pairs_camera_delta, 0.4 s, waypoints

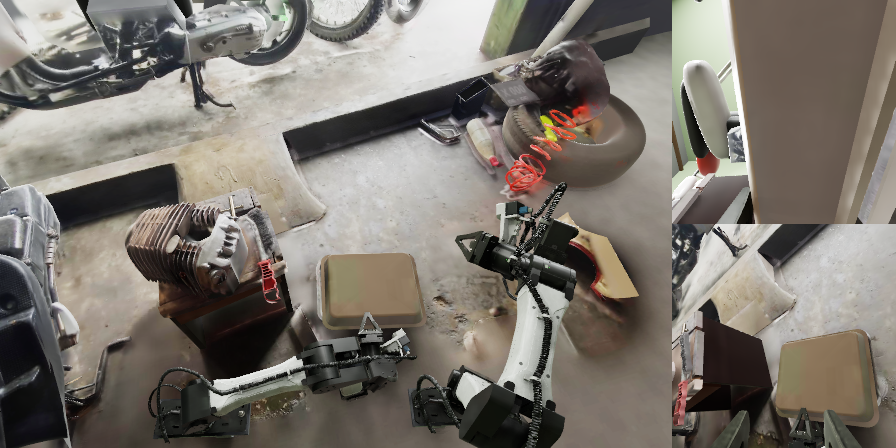R 290 41 844, -45 -28 85, 81 27 51, 45. L 92 284 1144, -6 -79 60, -2 61 79, 41. Camera 865, 0 -56 -83

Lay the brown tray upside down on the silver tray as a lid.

R: position x=+0 y=+0 z=+0 rotation rx=+0.3 ry=+0.4 rz=-0.3 grip=+1 | L: position x=-1 y=+0 z=+0 rotation rx=+0.0 ry=+0.2 rz=-0.7 grip=-41
